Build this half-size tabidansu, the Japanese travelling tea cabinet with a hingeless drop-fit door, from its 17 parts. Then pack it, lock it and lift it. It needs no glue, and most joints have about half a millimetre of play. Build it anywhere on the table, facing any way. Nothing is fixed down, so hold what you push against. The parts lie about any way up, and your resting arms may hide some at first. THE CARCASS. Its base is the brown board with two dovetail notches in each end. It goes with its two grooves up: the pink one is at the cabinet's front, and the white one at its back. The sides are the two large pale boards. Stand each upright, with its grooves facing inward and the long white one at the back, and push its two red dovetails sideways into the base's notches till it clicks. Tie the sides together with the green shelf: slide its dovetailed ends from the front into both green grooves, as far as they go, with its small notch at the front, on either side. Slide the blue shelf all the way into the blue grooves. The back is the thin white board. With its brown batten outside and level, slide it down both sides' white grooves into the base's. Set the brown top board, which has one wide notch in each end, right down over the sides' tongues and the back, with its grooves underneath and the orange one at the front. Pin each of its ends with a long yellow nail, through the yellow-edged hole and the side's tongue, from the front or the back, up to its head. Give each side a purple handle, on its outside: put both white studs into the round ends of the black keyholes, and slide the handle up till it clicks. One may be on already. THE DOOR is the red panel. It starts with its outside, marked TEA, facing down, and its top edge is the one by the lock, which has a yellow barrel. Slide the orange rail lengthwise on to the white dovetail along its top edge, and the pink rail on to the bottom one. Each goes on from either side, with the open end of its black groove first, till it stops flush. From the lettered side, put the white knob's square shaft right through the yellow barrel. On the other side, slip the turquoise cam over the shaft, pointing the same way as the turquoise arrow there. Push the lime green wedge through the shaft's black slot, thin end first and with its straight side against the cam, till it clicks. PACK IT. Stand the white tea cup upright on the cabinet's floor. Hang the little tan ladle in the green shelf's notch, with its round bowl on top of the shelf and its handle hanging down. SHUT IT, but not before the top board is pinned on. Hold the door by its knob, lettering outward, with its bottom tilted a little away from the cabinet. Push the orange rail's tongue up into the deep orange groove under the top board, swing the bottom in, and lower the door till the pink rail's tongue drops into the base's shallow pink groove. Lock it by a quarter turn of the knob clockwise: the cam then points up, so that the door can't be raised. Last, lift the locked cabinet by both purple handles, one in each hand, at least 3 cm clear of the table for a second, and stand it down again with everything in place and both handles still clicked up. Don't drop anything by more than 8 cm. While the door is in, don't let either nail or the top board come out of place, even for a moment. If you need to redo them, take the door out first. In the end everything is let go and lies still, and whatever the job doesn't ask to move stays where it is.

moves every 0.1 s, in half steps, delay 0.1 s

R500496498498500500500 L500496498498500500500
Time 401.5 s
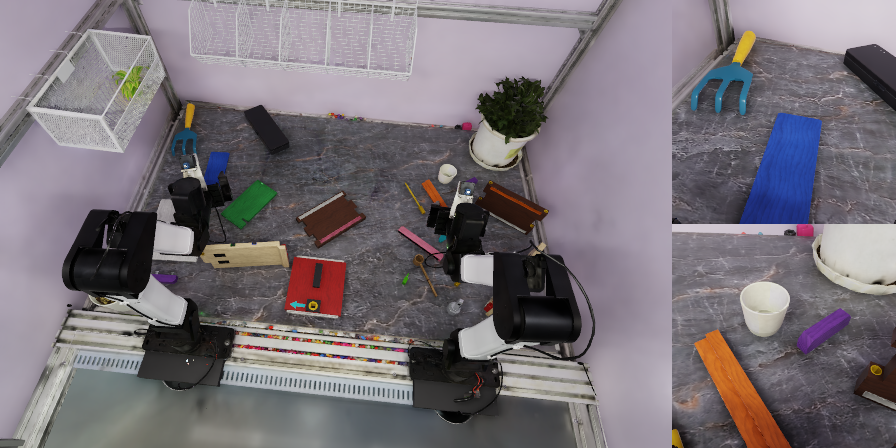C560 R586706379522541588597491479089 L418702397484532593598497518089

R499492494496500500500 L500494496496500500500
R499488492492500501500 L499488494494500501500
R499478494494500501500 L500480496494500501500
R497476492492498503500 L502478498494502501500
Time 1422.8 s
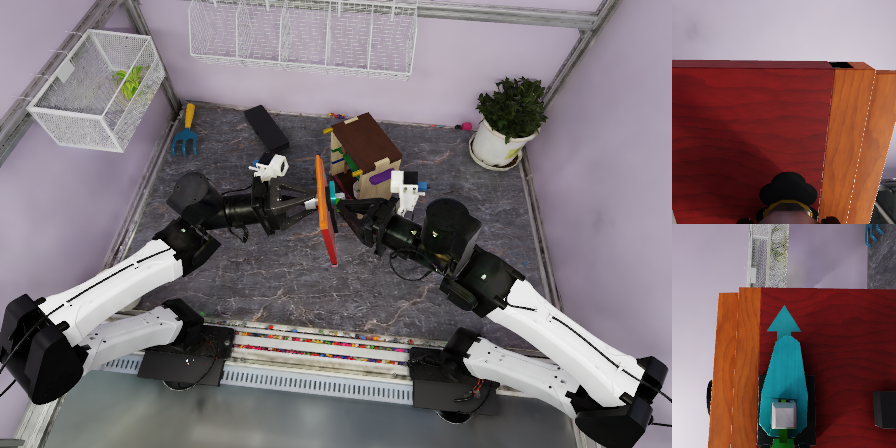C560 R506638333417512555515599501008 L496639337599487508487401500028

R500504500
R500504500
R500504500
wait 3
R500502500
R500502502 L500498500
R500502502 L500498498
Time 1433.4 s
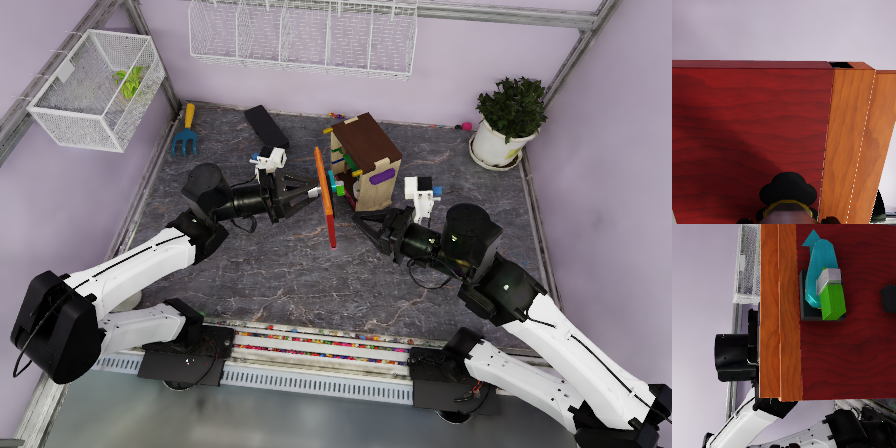C560 R513640329416517551523597505000 L496649351598494519494400497028

R500508504518480482500 L493540567503482512490
R501502506520478482500 L491538567503482512490
R501500510524478479500 L492536571503482512490
R506498517528476479500 L491544582502480514490
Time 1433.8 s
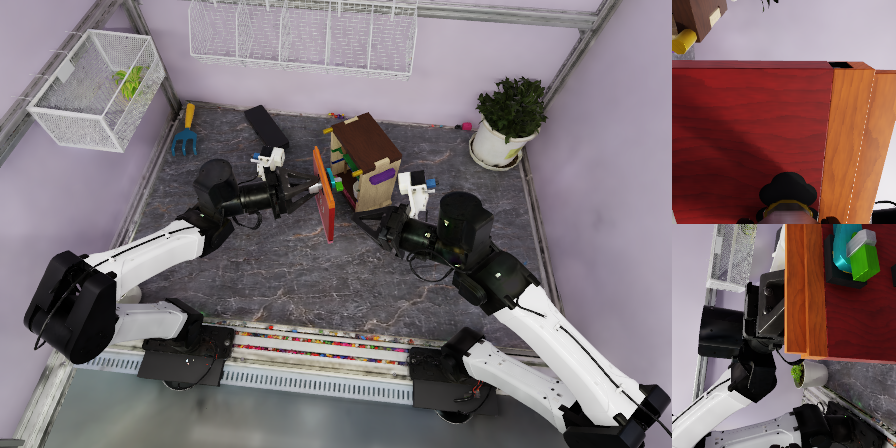C560 R513645332415524546533593513000 L496658360597501526502400498028

R503496512522480483500 L494528569503482510490
R501498510522478483500 L492528569503482510490
R501498510524476481500 L492528571503482512490
R504496520528476479500 L491538583502482514490
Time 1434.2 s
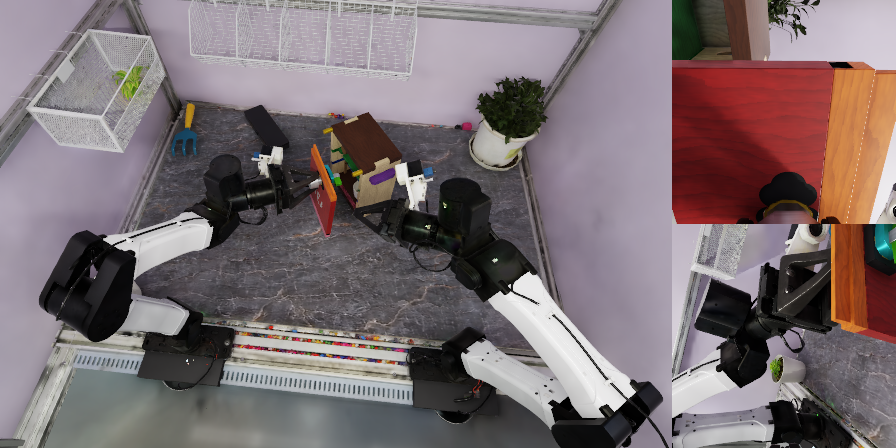C560 R514647336414528542541588524000 L496666369594508534508400501028

R503496512522480483500 L491528567501484512490
R503498512522480483500 L492532569501484510490
R504498514524478483500 L492534575503482510490
R507500523526478481500 L494540587503482512490
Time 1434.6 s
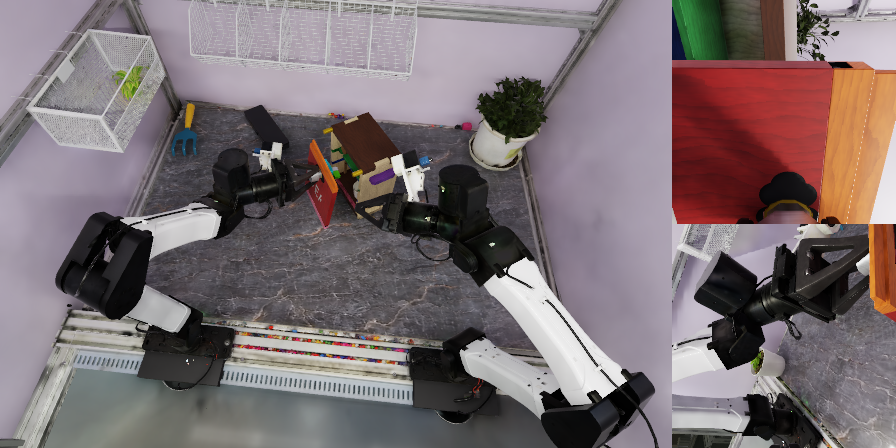C560 R515648340414532539546581535000 L495673378591514540514401502028

R507502529528476477500 L500542593501478508490
R508504531531472474500 L508536592498476504490
R507500523526476481500 L510520573500480500490
R509506525528474479500 L520518554498484500490
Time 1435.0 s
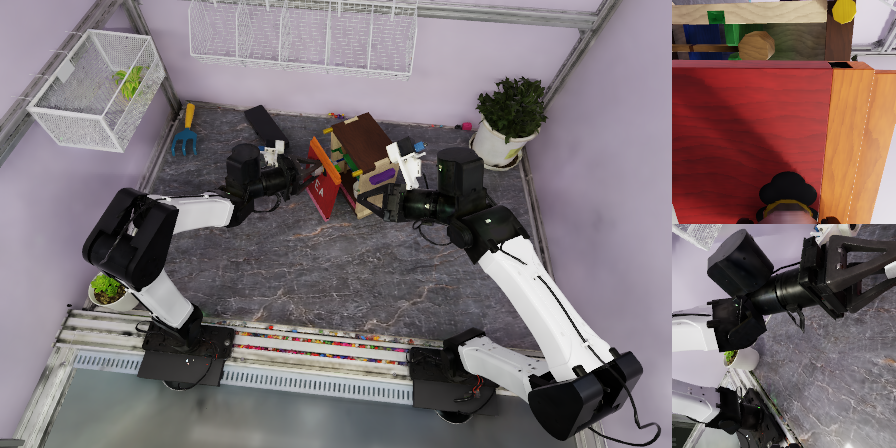C560 R516649346415538536552571548000 L496682390585520548519402507028

R511508529531472474500 L532518537496488498490
R513510543535472468500 L545526525492492501490
R515516547536472466500 L548536517488494503490
R517520544536470464500 L530526515492496503490
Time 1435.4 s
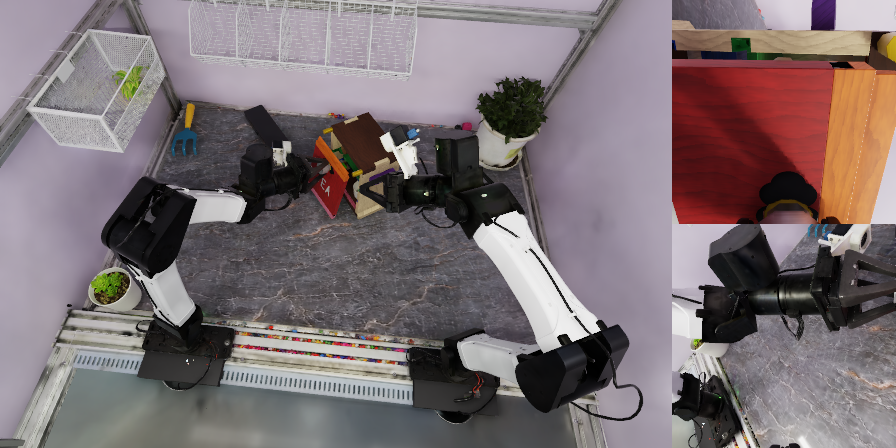C560 R518651353417544534555555563000 L501687394582523552521403511028

R521522544536470462500 L514512517494496501490
R521522544536470462500 L502504516496496500490
R521524544534470462500 L500500516
R521524542534470462500 L500502514
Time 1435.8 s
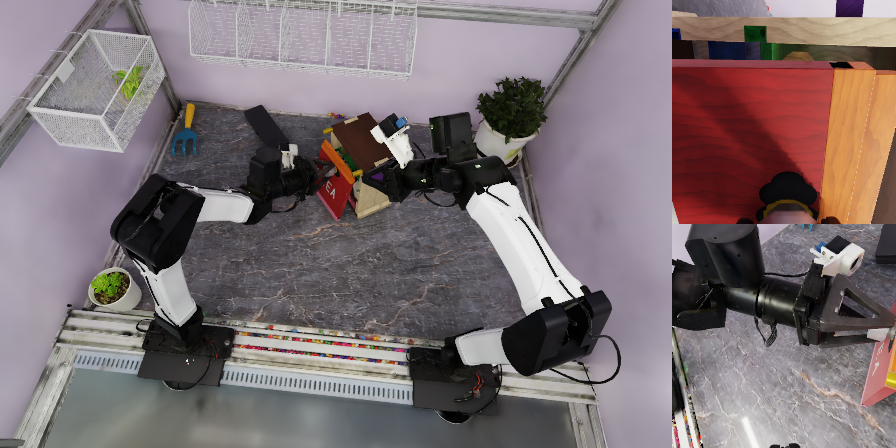C560 R520654361421553531553533578000 L504689394582525552521403513028

R519524542532470462500 L499504512
R519524540532468462500 L501506510
R519524542532468462500 L500510504
R521526542530470462500 L500510500
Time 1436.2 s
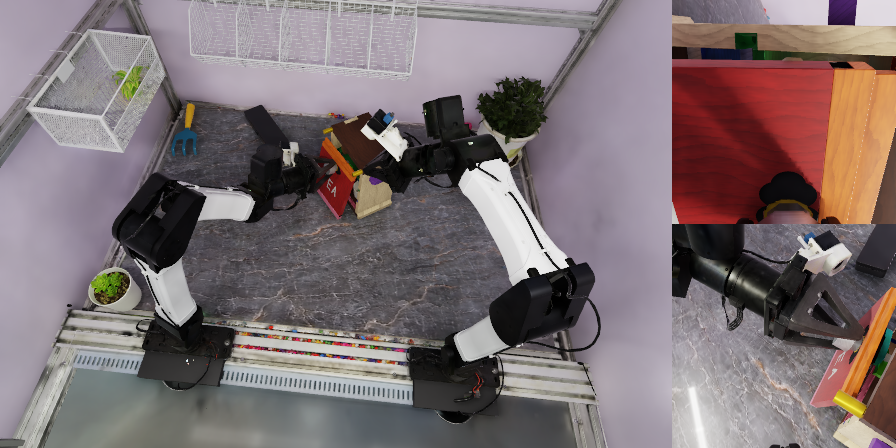C560 R521657369427561531545509589000 L504689395582525552521403513028

R521528542530470462500 L498504500
R521526544530470462500
R521526546530470462500
R520526548532470462500
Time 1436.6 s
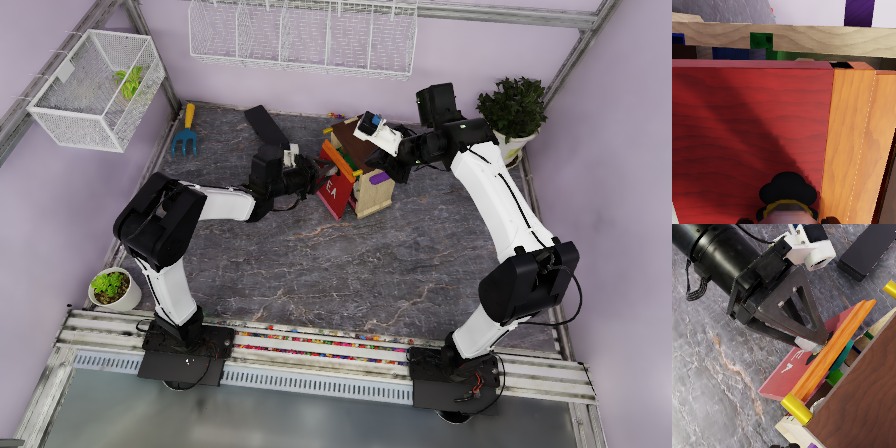C560 R522659376435568533531485594000 L504690395581526552522403515028

R520526548532470462500
R518526548532470462500
R518524550532470464500
R516522553532472464500
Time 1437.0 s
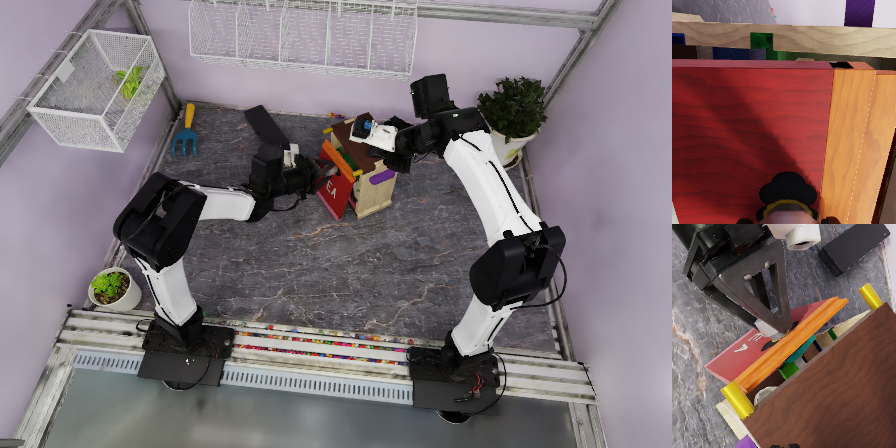C560 R524662384443573537514464592000 L504690395581526552522403515028

R516520555532472466500
R511514543523480475500
R508514537520482478500
R508514533518484480500
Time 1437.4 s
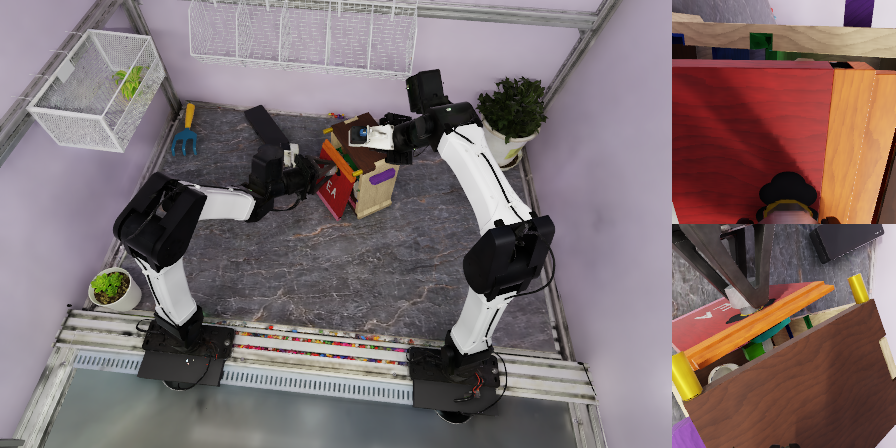C560 R526665391450576542496450586000 L504690395581526552522403515028

R502514532516484484500
R497516528513486488500
R496518519505488493500
R495520511502492496500
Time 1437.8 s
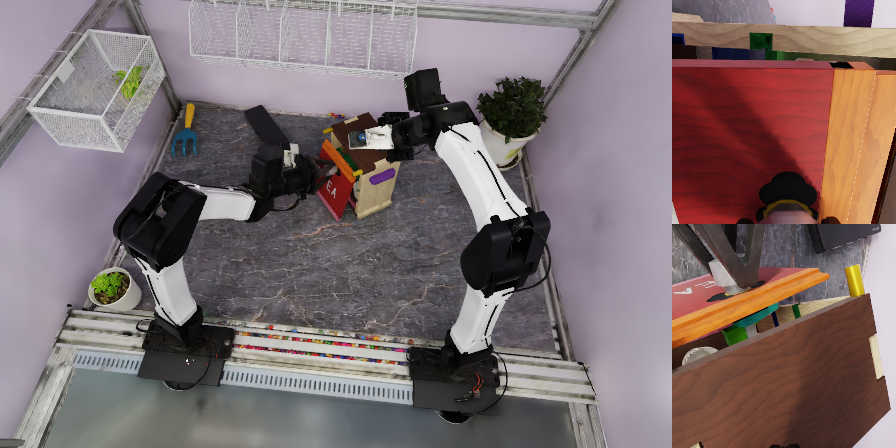C560 R527666395453576545487444581000 L504690395581526552522403515028

R494524503498494498500
R496528500494496499500
R496534496492496499500
R496530496492496501500
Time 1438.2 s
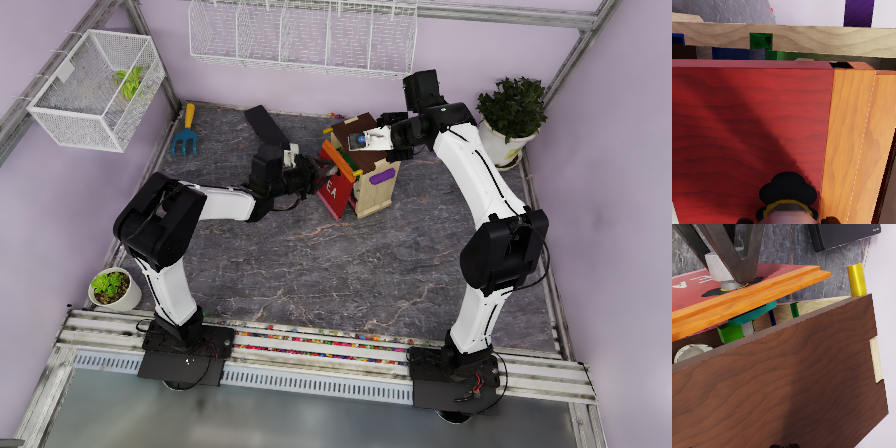C560 R527667396453576546485442580000 L504690395581526552522403515028

R496530496492496501500
R496522496492496501500
R494516497494496501500
R494516497494498501500
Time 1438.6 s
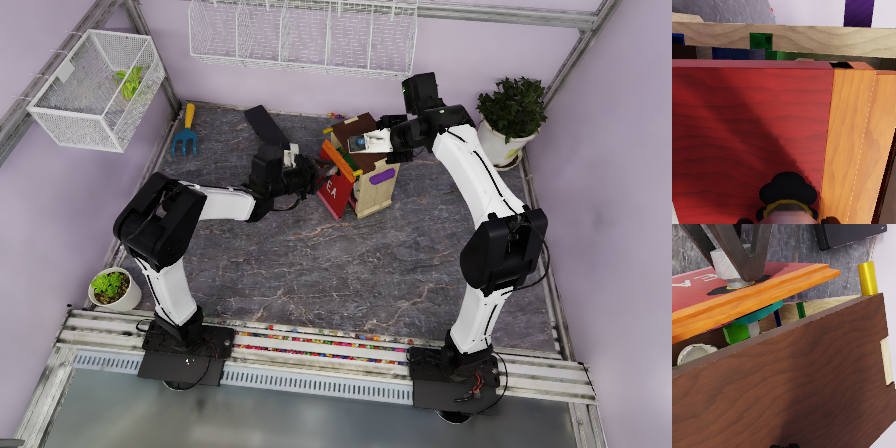C560 R527669396454576545484443581000 L504690395581526552522403515028

R496516496494498501500
R496516496494498501500
R496514496494498501500
R496512496
R497506494
R497500494
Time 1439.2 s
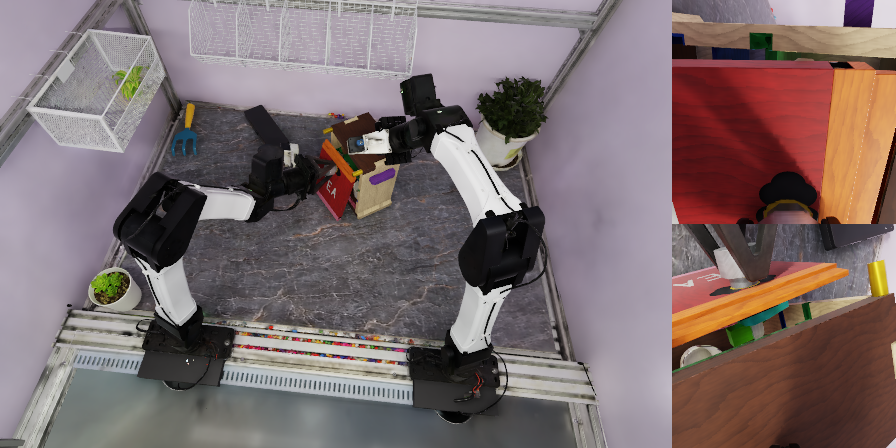C560 R527671396454577544484444581000 L504690395581526552522403515028

R499500494
R500500496
hold
hold
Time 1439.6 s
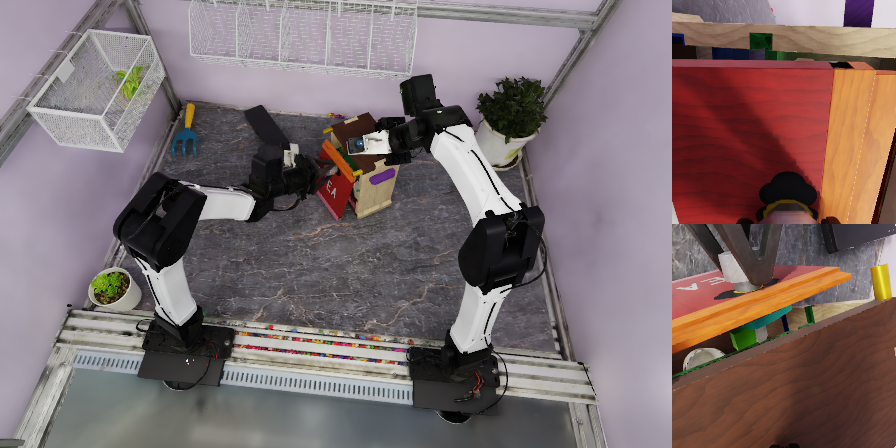C560 R527671395453577543484445582000 L504690395581526552522403515028

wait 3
R500502500
R500508502
R498514502
R498514504
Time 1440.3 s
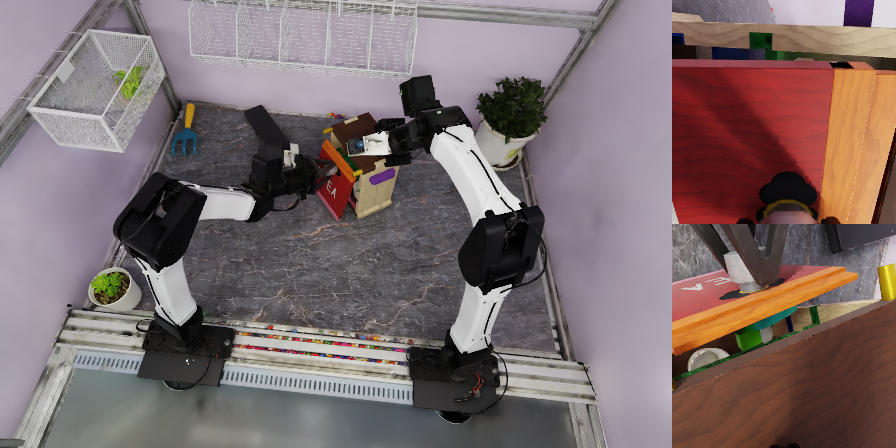C560 R527672395453578541483446583000 L504690395582526552522403515028

R499506506
R500504502
R502506500
R502506498
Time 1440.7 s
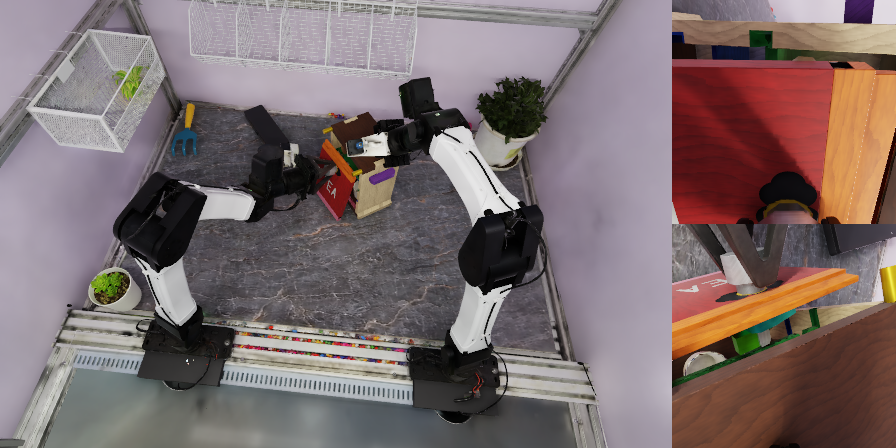C560 R526673396452577542483445582000 L504690395582526552522403515028

R504506498
R504504498
R504504496
R504506496
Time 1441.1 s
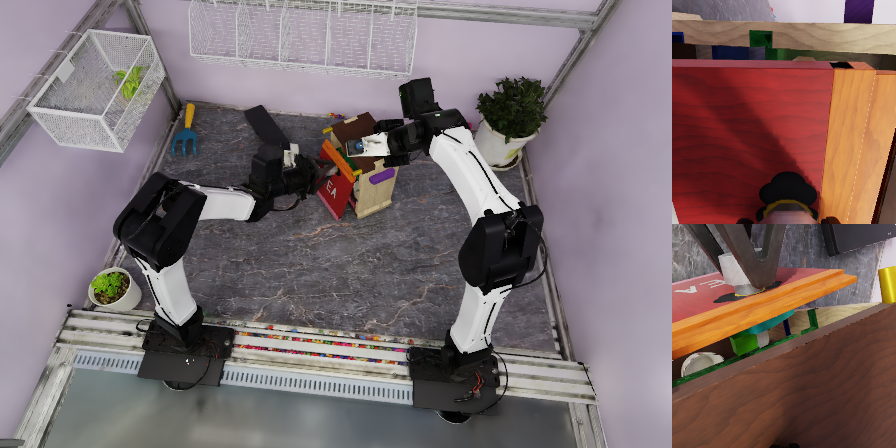C560 R526673396452577543484444581000 L504690395582526552522403515028

R504506496
R504504498
R504504498
R504504498
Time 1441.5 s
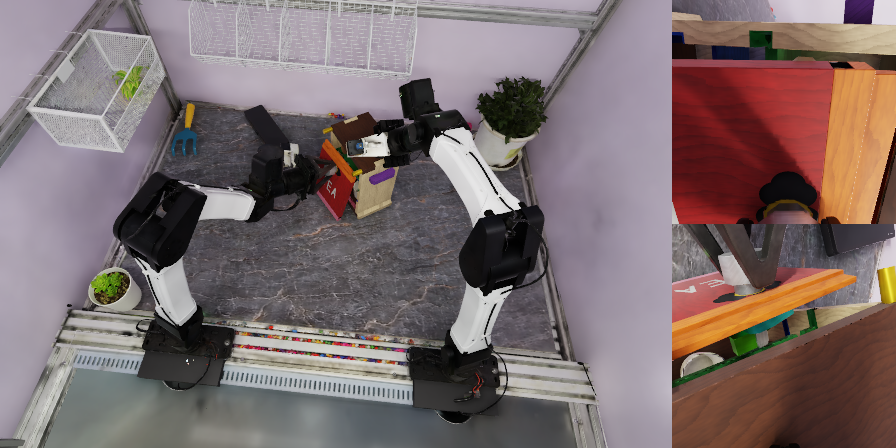C560 R526673396452576543484444581000 L504690395582526552522403515028

R504504498
R502504500
R502502500
hold
L500498500500496500490
L500496502500494500490
L500494502498490502490
L498492502498488502490
L498492502498488502490
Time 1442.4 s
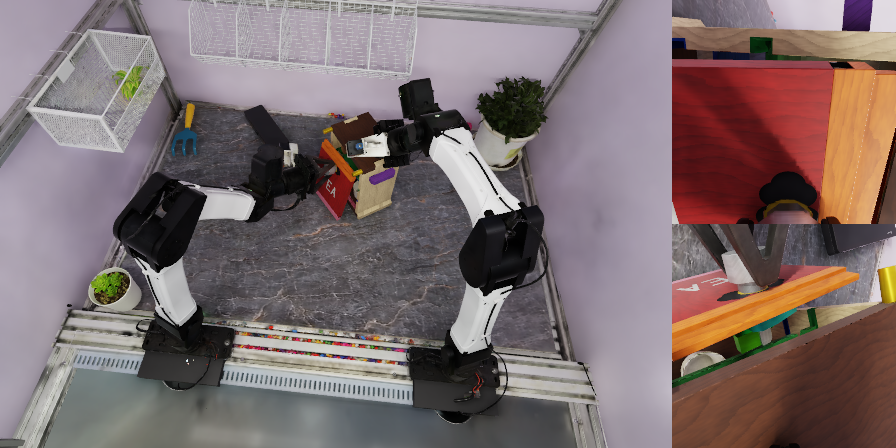C560 R526673396452577543483444581000 L504690396580526553522403515028

L500498500496492502490
L502504498494494503490
L504508496494496503490
L503508494494496501490
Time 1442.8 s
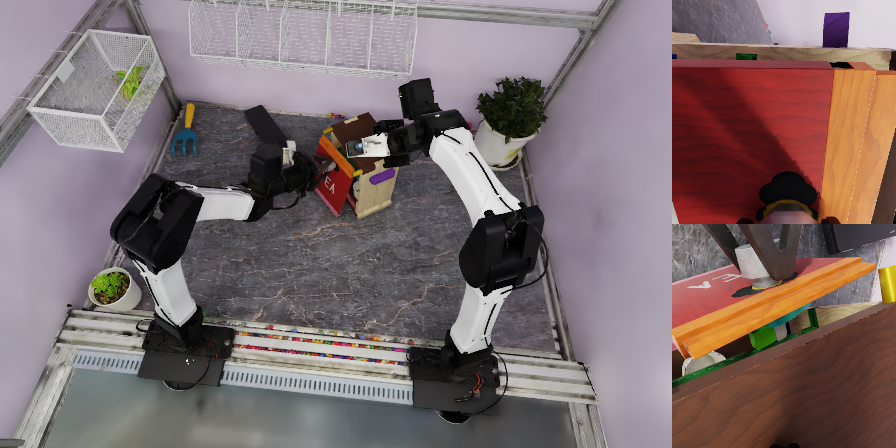C560 R526673396452577543483444581000 L503688397579526556521403514028

L503506494
L502504496
L500504498
L498504498
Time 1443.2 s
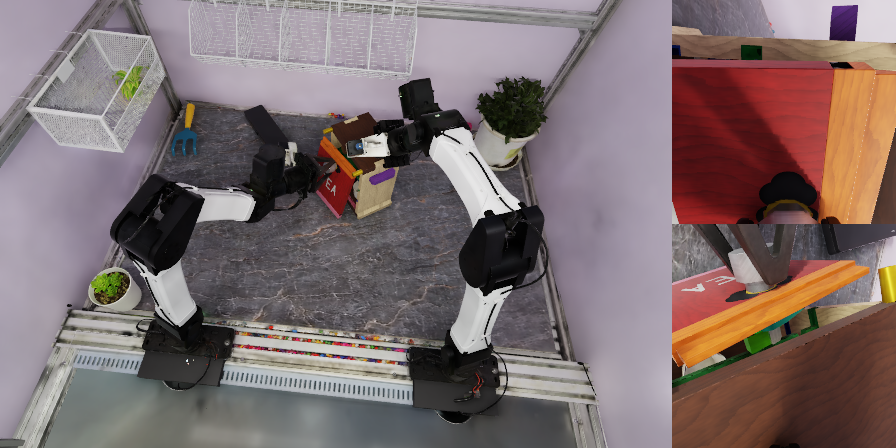C560 R526673396452577543484444581000 L504688396578527556521404516028

L498504498
L500504498
L500504498
L500504498
L500504498
L500504498
L500504498
L500504498
L498504498
L500504498
L500504498
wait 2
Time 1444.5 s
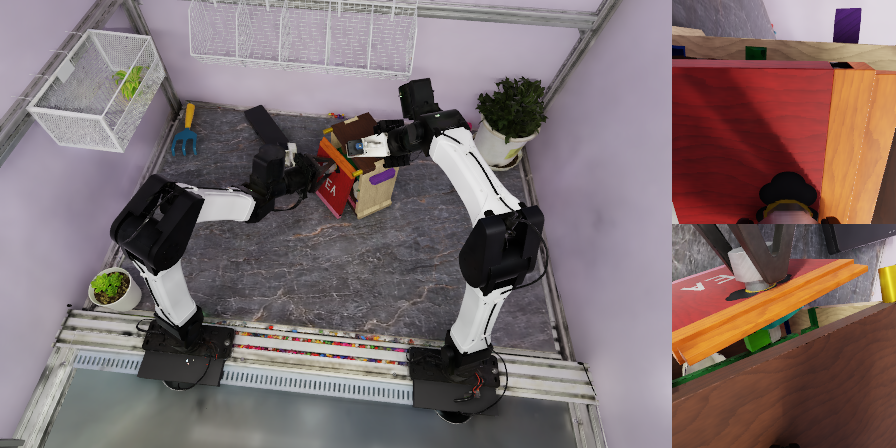C560 R526673396452577543484444581000 L504689396578527557521404517028

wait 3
L502500502
L506502501
L508502503
L511502505
L511502507
L511504509
L513504513
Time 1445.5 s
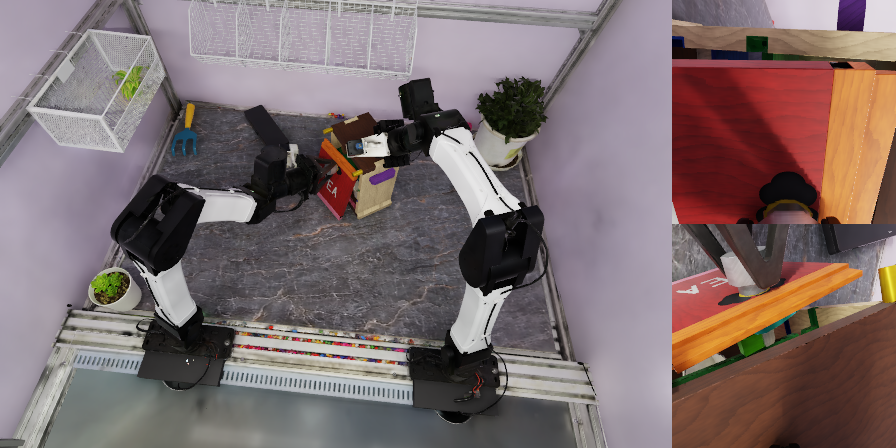C560 R526673396453577543484444581000 L505689395578527556522404517028

L514504515
L512502517
L510502517
L510502515
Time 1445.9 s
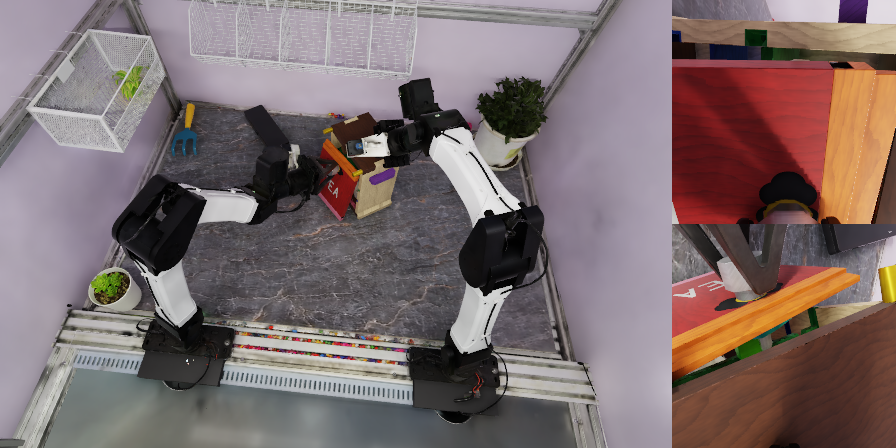C560 R526673396453577543484444581000 L505689395578527556522404516028

L508504515
L508504515
L507502511
L503500508
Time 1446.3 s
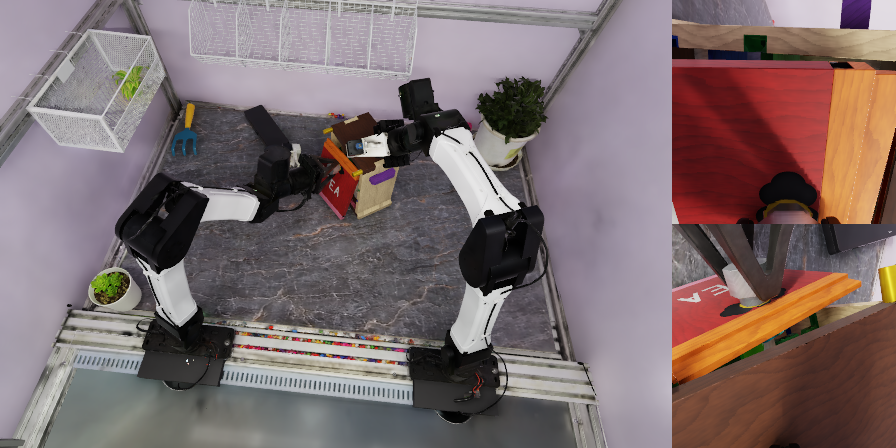C560 R526673396453577543484444581000 L506690396578528556522404517028

L502496504
L500496502
hold
hold
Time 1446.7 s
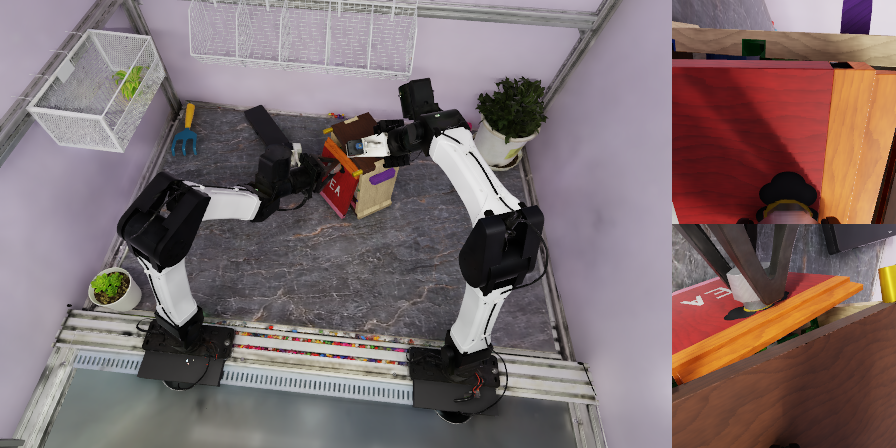C560 R526673396453577543484444581000 L507689397578527556521404517028

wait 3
L500500498
L499500494498500502490
L501500492498502502490
L501500492
L501500494498510502490
L502500498498514502490
L502500498498514502490
L502508496498512502490
L497512494496508504490
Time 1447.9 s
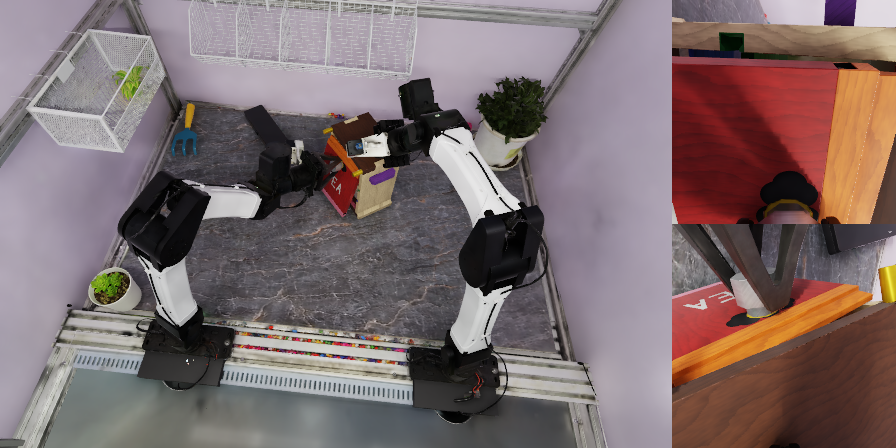C560 R526673396453577543484444581000 L508688397580526554521403515028

L497510494496506504490
L497508494498504504490
L495510494498504504490
L497508494496504504490
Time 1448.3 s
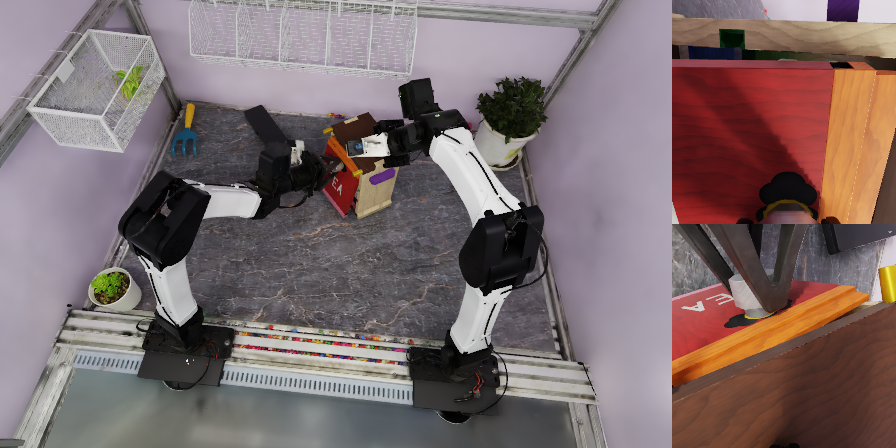C560 R526673396453577543484444581000 L508688397581526553521403515028

L498508496
L498506496
hold
hold
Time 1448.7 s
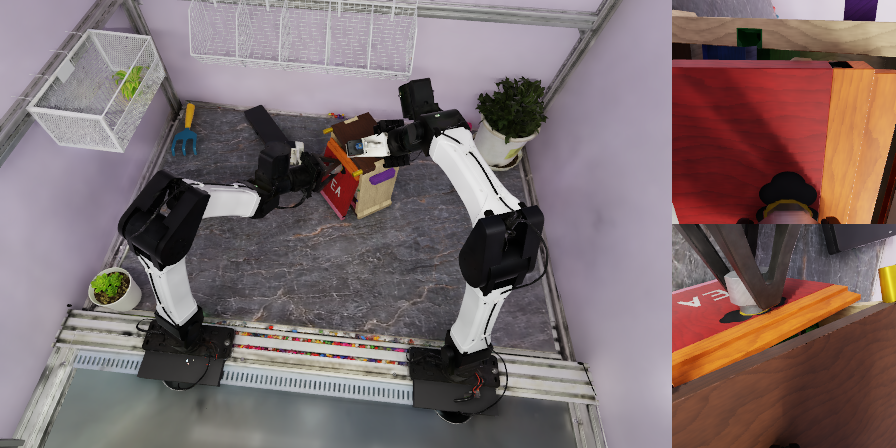C560 R526673396453577543484444581000 L507690396581528551523404516028

L502496498
L502496498
L502496498
L502496498
L502496498
L502496498
L502496498
L500496500
L500496500
L500496500
L502496498
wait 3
L502496502502506498490
L504496504502512498490
L508496503502518498490
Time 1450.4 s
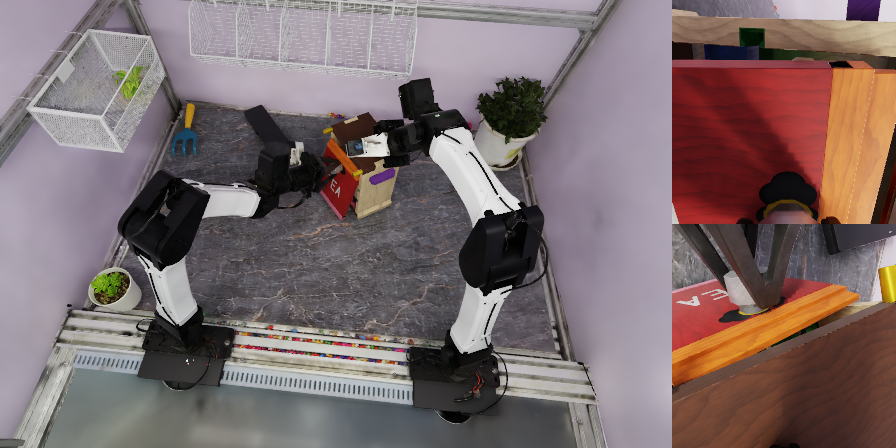C560 R526673396453577543484444581000 L507690396581528551523404516028

L511498505502520498490
L511508507500514500490
L513510507500510500490
L511510505500506500490
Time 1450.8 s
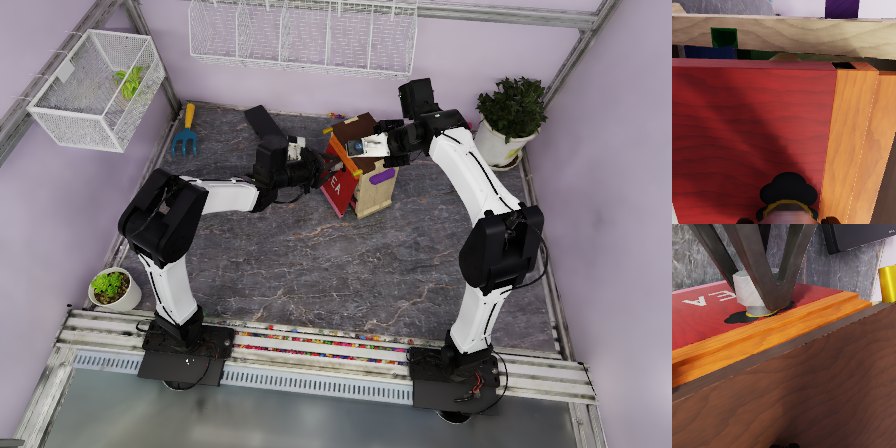C560 R526673396453577543484444581000 L508688397585527546524404514028

L509510505
L508510503
L508510503
L508510503
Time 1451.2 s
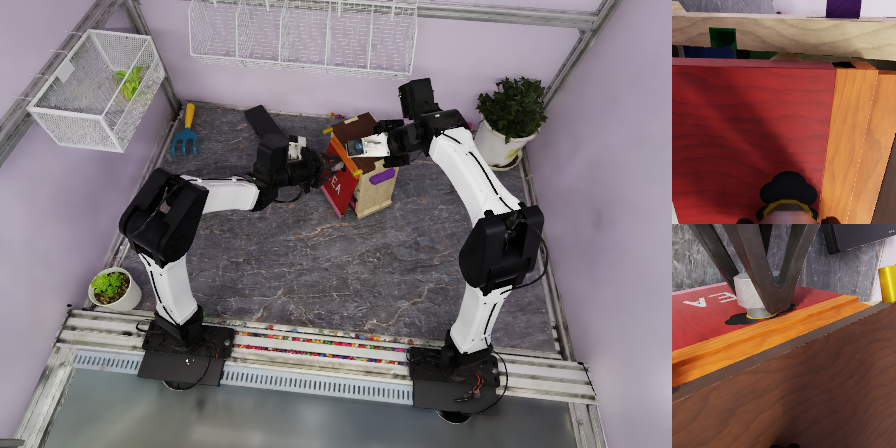C560 R526673396453577543484444581000 L508688397585528545524404514028

L506508503
L504506502
L502506500
L500504500
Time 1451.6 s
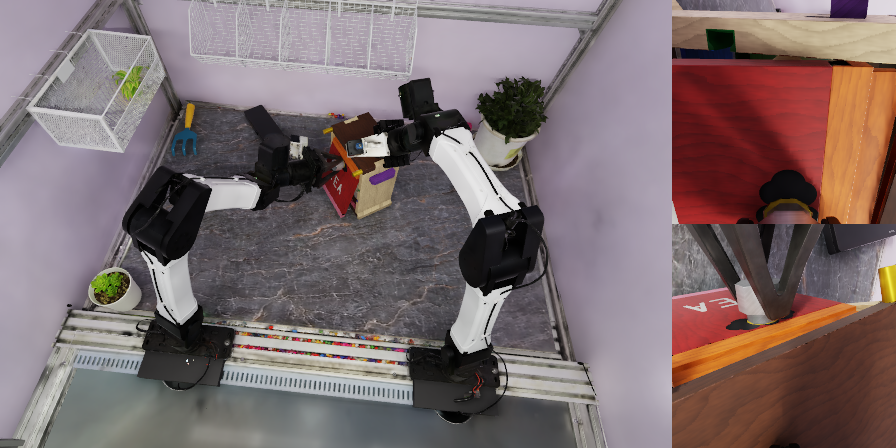C560 R526673396453577543484444581000 L509688398586527544524404514028

L500504500
L500504500
L500504500
L498504500
L498504500
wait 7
L500502498502494500490
L502502496504488500490
L500504498502488500490
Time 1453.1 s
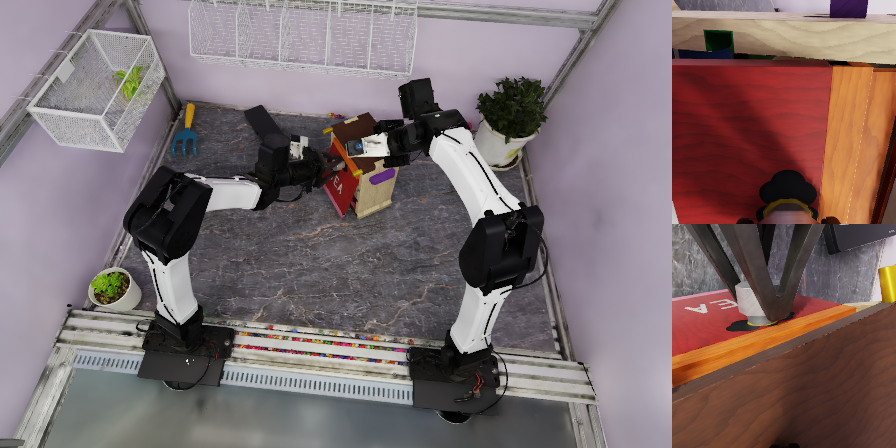C560 R526673396453577543484444581000 L509689398586527544523404513028

L498502500502488500490
L498496500500492500490
L498496500500492500490
L496496498500494498490
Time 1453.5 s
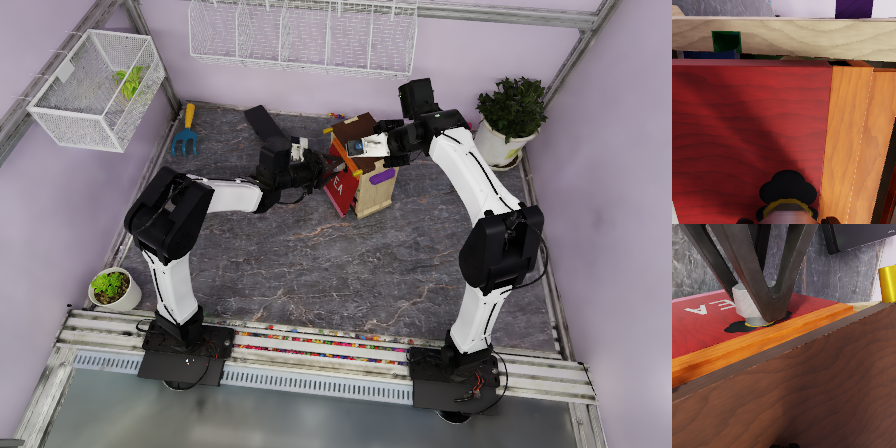C560 R526673396453577543484444581000 L509689398584527546524404512028

L496496498500494498490
L496496498
L498492500
L498490500
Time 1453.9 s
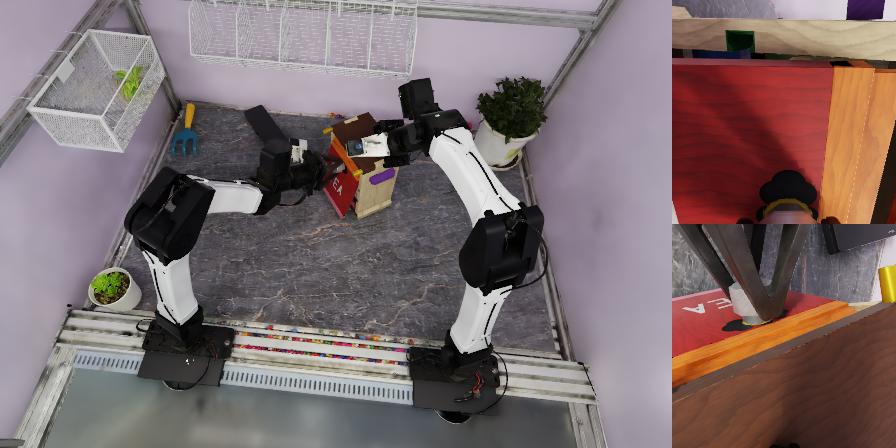C560 R526673396453577543484444581000 L509690398584527548523404513028

L498490500
L498490500
L498490500
L498490500
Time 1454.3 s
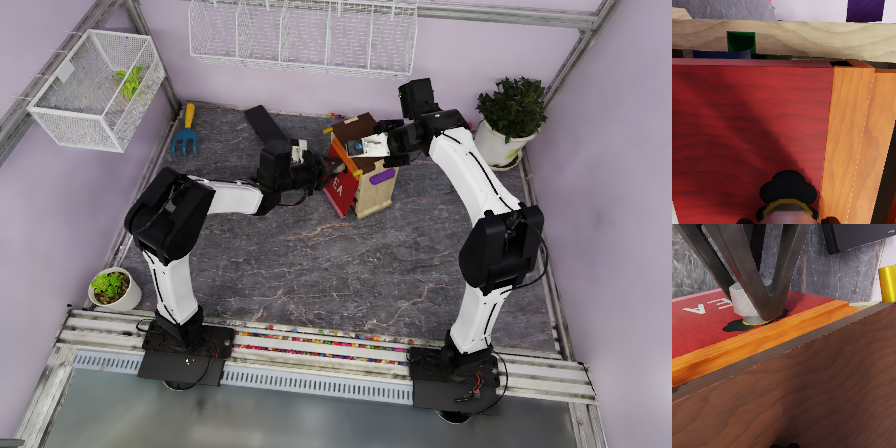C560 R526673396453577543484444581000 L509690398583527548523404514028

L500492500
L500496500
hold
hold
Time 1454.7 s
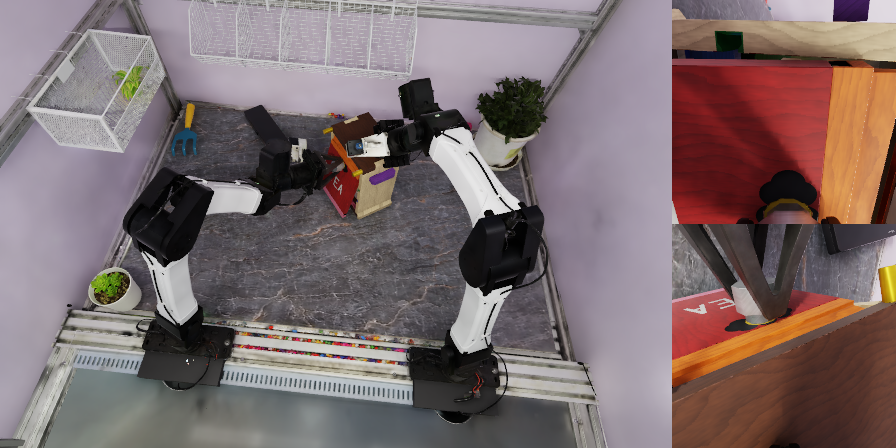C560 R526673396453577543484444581000 L509689398583526548522403513028

hold
L498500502500502500490
L497496506502504498490
L499494506504504496490
L502490504503504494490
L502488504505504491490
L502486504505504489490
L502492504505504491490
L502492504505504491490
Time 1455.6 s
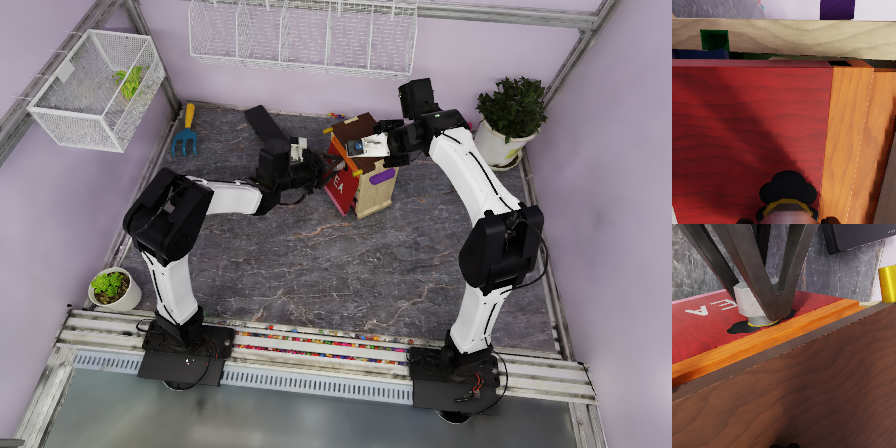C560 R526673396453577543484444581000 L509688398584524549521403512028

L502492504505504493490
L502492504505504493490
L502494504505504493490
L502494504505504493490
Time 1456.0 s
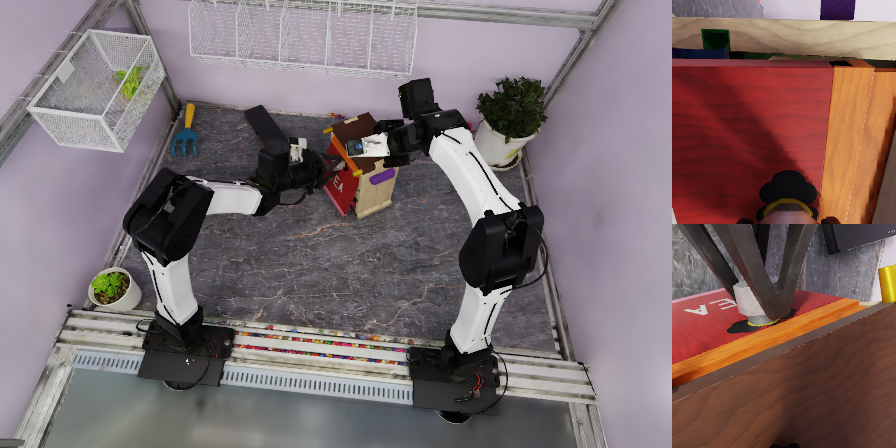C560 R526673396453577543484444581000 L509688398584523549520403512028

L504492504505504493490
L504492504504504496490
L502494504
hold
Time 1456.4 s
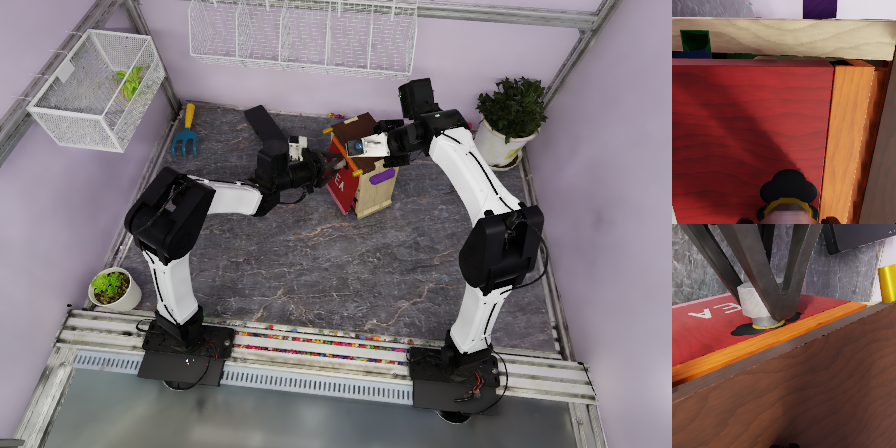C560 R526673396452577543484444581000 L509686398586520548517402510028

L500504502
L500504502
L500504502
L500504502
L500504502
L500504502
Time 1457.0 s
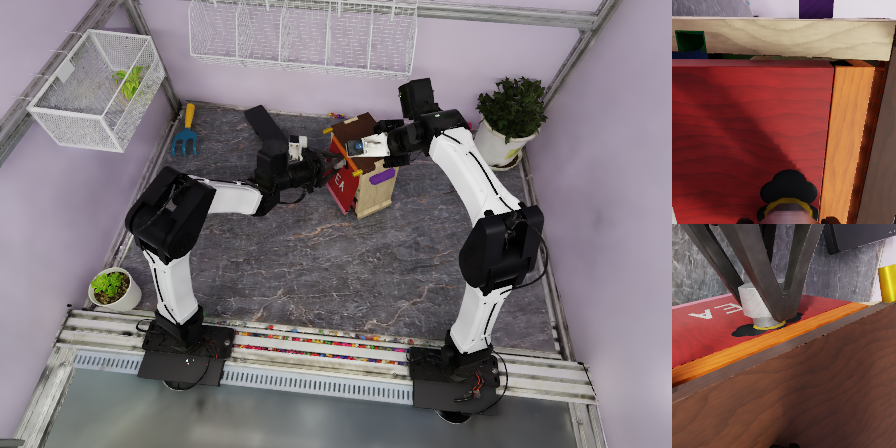C560 R526673396452577543484444581000 L509686398586519547517402509028

L500504502
L500506500
L498508500
L498508500
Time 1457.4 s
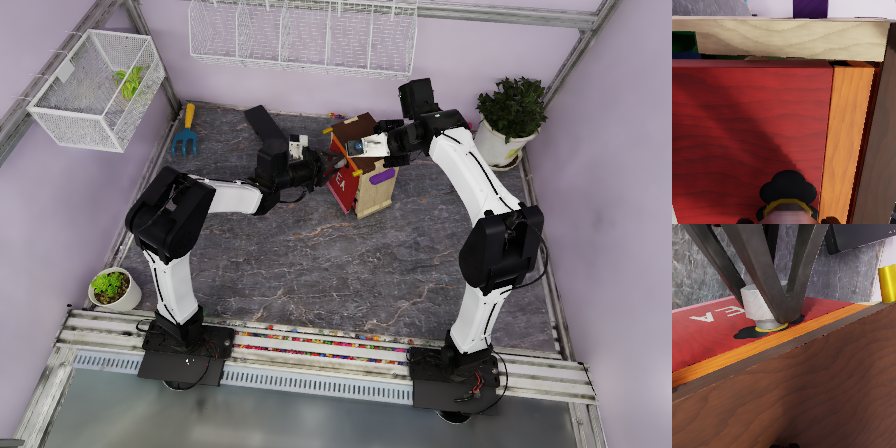C560 R526673396452577543484444581000 L510686398586519547517402509028

L498508500
L498508500
L498508500
L498506500
L498504500
L500504500
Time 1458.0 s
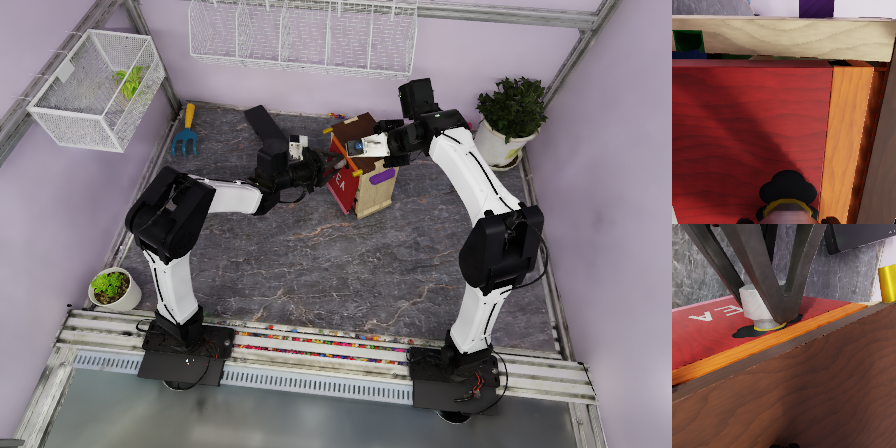C560 R526673396452577543484444581000 L510686398586519547517402510028

hold
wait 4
L502498500504500496490
L506496497507502491490
L508496497510502483490
